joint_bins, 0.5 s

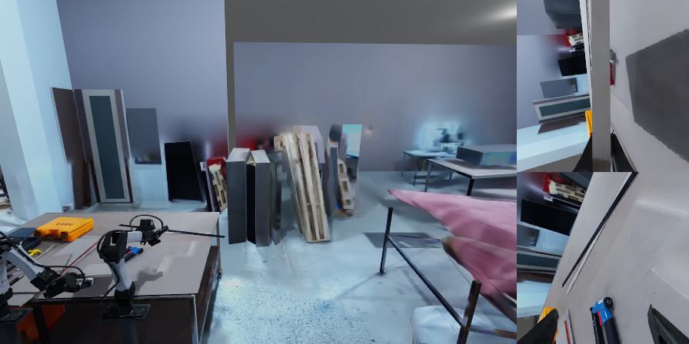R joints -2 80 54 -1 1 63, 437 -326 233, 89 -4 -46, -43 -43 -79, 81. L joints -88 99 43 -6 -71 32, 171 4 123, 95 -13 -29, -28 5 -96, 13. Camera -1054 -956 1041, 97 -4 -24, -4 -100 0

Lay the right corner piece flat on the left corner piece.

128 128 128 128 128 128 227 152 113 127 84 123 97 0
